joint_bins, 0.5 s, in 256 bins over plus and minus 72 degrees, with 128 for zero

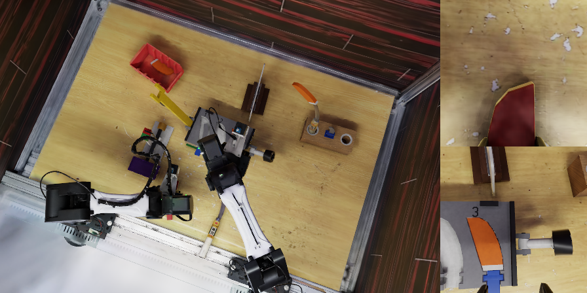R joints 42 95 82 -54 31 39, 336 -112 196, 60 -15 -79, -8 -99 13, 37. L joints -68 97 48 -35 -19 -71, 157 63 17, 34 3 -94, 8 -100 0, 32. Camera 69 -144 1469, 20 7 -98, 33 -94 0

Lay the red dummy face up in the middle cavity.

128 128 128 128 128 128 103 127 118 139 107 128 128 0
